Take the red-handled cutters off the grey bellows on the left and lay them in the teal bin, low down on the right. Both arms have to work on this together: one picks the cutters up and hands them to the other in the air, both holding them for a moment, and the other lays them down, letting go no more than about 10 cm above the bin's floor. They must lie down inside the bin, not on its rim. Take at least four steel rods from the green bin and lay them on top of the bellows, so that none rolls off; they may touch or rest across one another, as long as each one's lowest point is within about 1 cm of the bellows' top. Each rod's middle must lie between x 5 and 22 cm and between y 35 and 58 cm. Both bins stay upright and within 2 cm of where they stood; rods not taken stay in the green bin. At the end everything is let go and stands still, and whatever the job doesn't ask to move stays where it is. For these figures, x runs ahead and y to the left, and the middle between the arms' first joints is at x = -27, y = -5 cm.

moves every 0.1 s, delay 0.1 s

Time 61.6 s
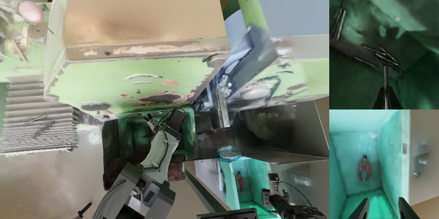C578 R647699189529594518595470503045 L512677253500600501574500568006

L458419490497513501495
L452423484497519501495
L449426481497523501495
L447432480497528501495
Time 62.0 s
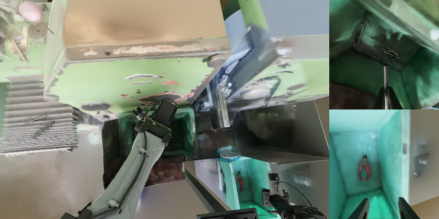C578 R647699189529594518595470503045 L503657253500600501579500562006

L447437480498531500495
L446445480498536500495
L446451480498540500495
L446457481498544500495
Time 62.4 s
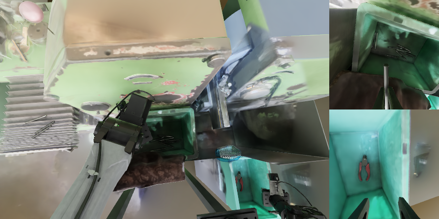C578 R647699189529594518595470503045 L485638251499600500593501538006

L446460482498546500495
L443466486499547499495
L441469490501548499495
L437475496503548498495
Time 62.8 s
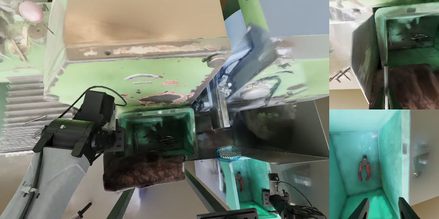C578 R647699189529594518595470503045 L468631247499600495600501501006

L435477500505549498495
L434484503505547498495
L435492504505546499495
L436506504503543499495
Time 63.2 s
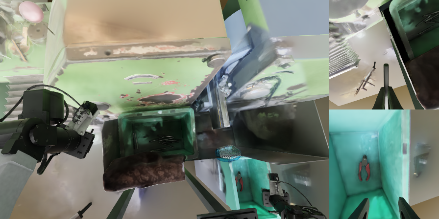C578 R647699189529594518595470503045 L446629246500600496593499463006

L437519505502540499495
L436527509504537500495
L434528513506535500495
L432528515508533501495
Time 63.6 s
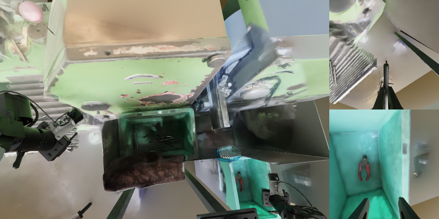C578 R647699189529594518595470503045 L426638245503600492576493436006

L430528516508532502495
L433529515508530502495
L437530514507528502495
L447529512506523502495
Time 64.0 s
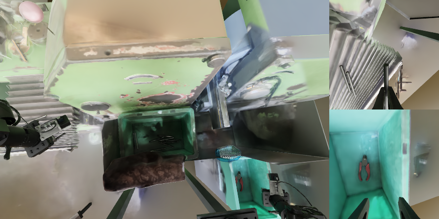C578 R647699189529594518595470503045 L409650246504600494560493420006

L457528511505519502495
L470522508505513502495
L479517508505509503495
L485508506505505503495
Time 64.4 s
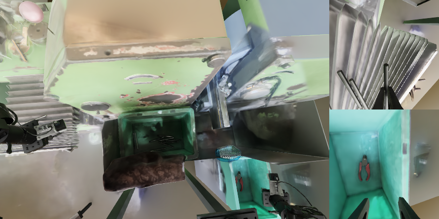C578 R647699189529594518595470503045 L396663248504600495545494411006

L488502506504503503495
L489497504504502502495
L489497504504502502495
L490496503503501502495
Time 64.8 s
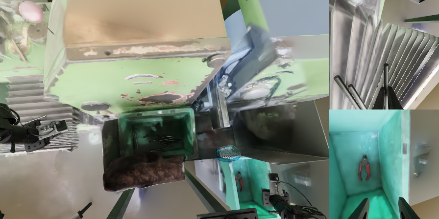C578 R647699189529594518595470503045 L395667249503600496542495409006

L491496503503501501495
L491496503503501501495
L491496502503501501495
L493496501
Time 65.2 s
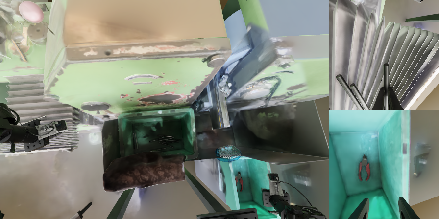C578 R647699189529594518595470503045 L394667249502600496541496409006

L495496501
L499497502
L501497503
L501497503
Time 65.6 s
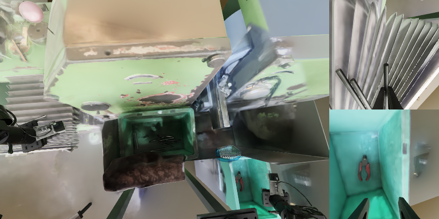C578 R647699189529594518595470503045 L392667249501600497541497409006

L501497502
L501497502
L501498501
L501498501
